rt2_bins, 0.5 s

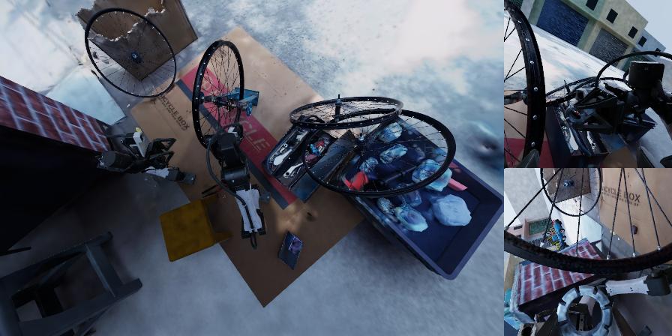R 168 -70 435, 38 86 -35, -34 -22 -92, 38. L 102 48 479, 58 -80 13, -75 -47 46, 75. Camera 2 -359 1003, 16 15 -98, 23 -97 -11

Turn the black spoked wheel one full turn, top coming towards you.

0 160 91 103 83 69 127 179 140 128 138 146 121 154 43
